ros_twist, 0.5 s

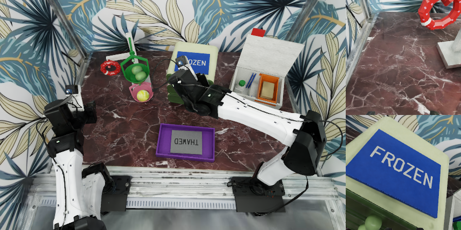R 348 -50 269, 89 -7 -44, 14 -89 43, 19. L 266 364 210, 87 8 -48, 8 -100 -2, 45. Camera -127 11 844, 48 3 -88, 1 -100 -2

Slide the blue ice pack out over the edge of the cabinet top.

right_twist: {linear: {x: 0.200, y: -0.019, z: 0.062}, angular: {x: 0.57, y: 0.07, z: -0.60}}
right_gripper: {position: 0.020}
left_twist: {linear: {x: 0.000, y: 0.000, z: 0.000}, angular: {x: 0.00, y: 0.00, z: 0.00}}
left_gripper: {position: 0.045}
